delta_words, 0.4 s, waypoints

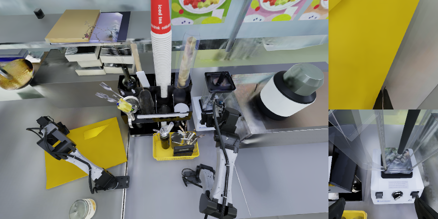R 251 656 379, -3 56 83, 100 -1 4, 92. L -750 960 418, -25 89 38, -59 -45 67, 0. Camera 974, -1 85 53, 100 1 0

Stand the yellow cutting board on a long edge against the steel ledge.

R right 0 tipaway 0 L left 20 up 20 near 20 tipaway 1 ccw 4 tipleft 4
